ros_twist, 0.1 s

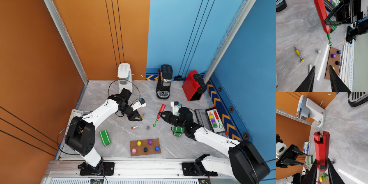R 299 -92 143, 60 69 -41, 11 -58 -81, 24. L 269 52 148, -7 -68 -73, -88 -31 37, 34. Camera -123 59 877, 64 1 -76, 1 -100 0

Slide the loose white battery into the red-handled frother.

right_twist: {linear: {x: -0.005, y: -0.005, z: -0.019}, angular: {x: -0.26, y: -0.32, z: 0.57}}
right_gripper: {position: 0.001}
left_twist: {linear: {x: -0.004, y: 0.023, z: -0.028}, angular: {x: -0.04, y: -0.18, z: 0.02}}
left_gripper: {position: 0.035}
